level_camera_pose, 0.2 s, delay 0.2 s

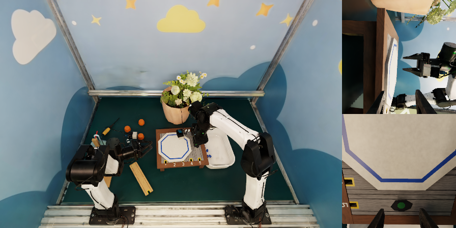R 141 762 448, -15 99 -2, -9 0 100, 48. L -98 774 428, 90 9 42, 7 -100 7, 38. Camera 890, 1 77 64, 100 -2 0
R535691362485599498491500600048 L475693357590509542507400507038

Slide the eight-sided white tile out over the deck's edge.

R535690362485599498491500600049 L476693357591508542507400505038
